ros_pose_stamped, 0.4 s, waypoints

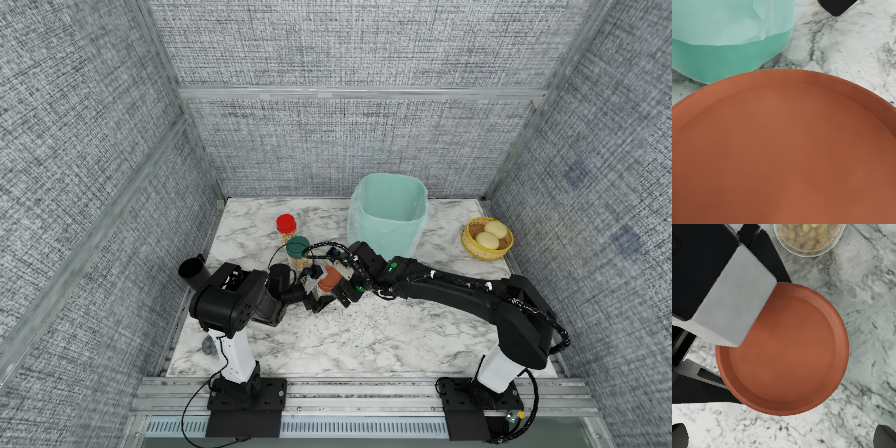R 268 52 136, 35 47 -81, 80 -59 1, 94. L 298 99 56, 40 -85 -34, -91 -42 1, 85. Camera -121 71 876, 64 0 -77, 0 -100 0
right_pose: {position: {x: 0.2679, y: 0.0519, z: 0.1357}, orientation: {x: -0.849, y: -0.429, z: -0.278, w: 0.137}}
right_gripper: {position: 0.0936}
left_pose: {position: {x: 0.2983, y: 0.0989, z: 0.0563}, orientation: {x: 0.692, y: -0.438, z: 0.482, w: 0.310}}
left_gripper: {position: 0.0851}

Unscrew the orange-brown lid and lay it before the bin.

right_pose: {position: {x: 0.2900, y: 0.0792, z: 0.1264}, orientation: {x: -0.810, y: -0.490, z: -0.277, w: 0.165}}
left_gripper: {position: 0.0595}
